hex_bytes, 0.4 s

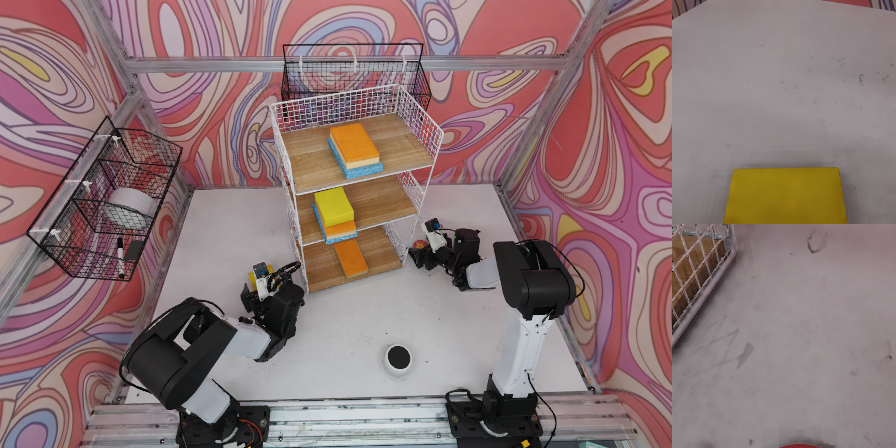R 258 845 586, -48 46 75, 84 0 54, 82. L -199 790 429, -41 32 85, 90 1 43, 91. Camera 857, 0 78 62, 100 0 0

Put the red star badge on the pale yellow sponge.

80B7FD7FF80480E80625380180280D8277FF806000
